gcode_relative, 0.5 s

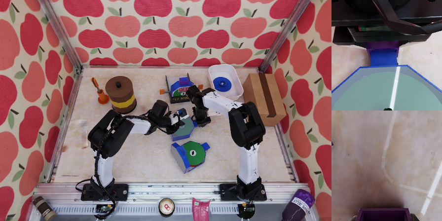R 351 -154 27, 4 -16 -99, -97 -24 0, 46. L 321 -48 55, 19 -82 -54, -98 -22 -1, 0. Camera -141 50 963, 51 -1 -86, 0 -100 1

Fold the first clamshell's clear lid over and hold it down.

T1 G91 G1 X-7.2 Y19.2 Z0.2 A-0.3 B0.1 C-0.5 S0.0
T2 G91 G1 X1.1 Y-1.7 Z3.8 A-3.5 B-1.2 C-0.2 S0.0
